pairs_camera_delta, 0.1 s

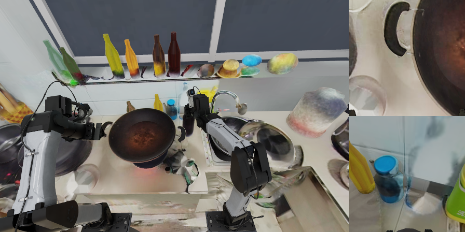R 83 -52 830, -25 -31 92, 95 -25 18, 29. L -362 80 637, 3 25 97, 100 -5 -2, 92. Camera 812, -3 -69 -72

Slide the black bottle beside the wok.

R: position x=-5 y=+2 z=-2 rotation rx=-0.2 ry=-1.2 rz=-0.2 grip=-13 | L: position x=+0 y=+0 z=+0
